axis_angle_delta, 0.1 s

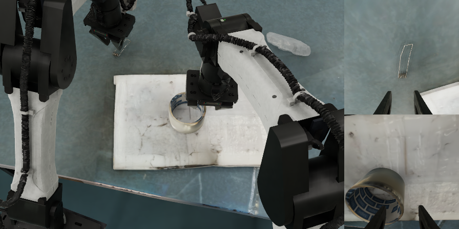R 343 12 79, 1 1 -100, 29 -96 0, 45. L 440 280 54, 1 0 -100, -7 -100 0, 31. Camera -2 -2 719, 42 11 -90, 33 -94 4

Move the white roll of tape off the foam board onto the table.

right position: 0.4 -0.3 -1.8; rotation: -0.55 0.83 0.12 0.5; gripper: 4.5
left rotation: 0.51 -0.37 0.77 0.1; gripper: 3.1
